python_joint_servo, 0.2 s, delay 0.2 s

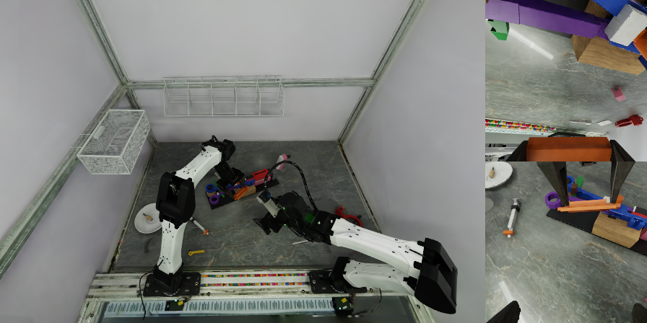R joints 53 66 40 -14 1 2, 216 -35 162, 48 60 -64, 77 -64 -2, 92. L joints -25 122 108 -79 28 -67, 331 66 129, -24 -41 -88, 70 -70 13, 65. Camera -114 58 871, 64 -2 -77, -2 -100 1
right.servo_j([0.919, 1.149, 0.702, -0.239, 0.015, 0.029])
right.gripper.move(0.092)
left.servo_j([-0.429, 2.124, 1.883, -1.376, 0.488, -1.165])
left.gripper.move(0.065)

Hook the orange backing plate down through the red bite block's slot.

right.gripper.move(0.093)
left.servo_j([-0.522, 2.074, 1.764, -1.351, 0.634, -1.333])
left.gripper.move(0.054)
